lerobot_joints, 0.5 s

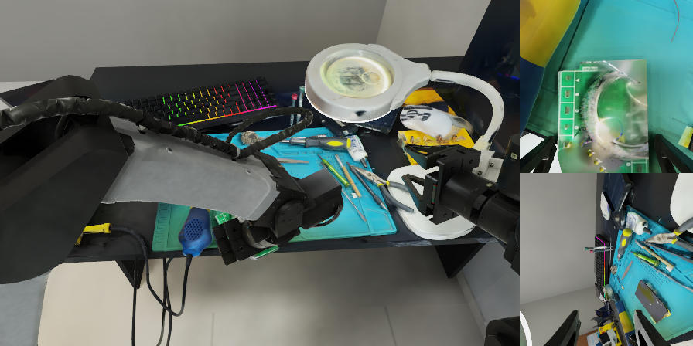R joints 6 39 14 4 -14 85, 278 -241 158, 88 33 -35, -33 -12 -94, 51. L joints -62 118 75 -45 -29 -86, 248 19 14, 45 20 -87, 41 -91 0, 92. Camera -84 10 551, 67 -2 -74, -4 -100 0
{"right_j1.pos": 5.9, "right_j2.pos": 38.7, "right_j3.pos": 14.1, "right_j4.pos": 3.5, "right_j5.pos": -13.8, "right_j6.pos": 85.3, "right_grip.pos": 55, "left_j1.pos": -61.8, "left_j2.pos": 118.1, "left_j3.pos": 75.2, "left_j4.pos": -45.1, "left_j5.pos": -29.4, "left_j6.pos": -86.0, "left_grip.pos": 99}

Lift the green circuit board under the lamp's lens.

{"right_j1.pos": 6.1, "right_j2.pos": 39.0, "right_j3.pos": 13.8, "right_j4.pos": 3.9, "right_j5.pos": -13.8, "right_j6.pos": 85.3, "right_grip.pos": 56, "left_j1.pos": -61.9, "left_j2.pos": 118.5, "left_j3.pos": 75.1, "left_j4.pos": -45.2, "left_j5.pos": -29.2, "left_j6.pos": -86.2, "left_grip.pos": 81}
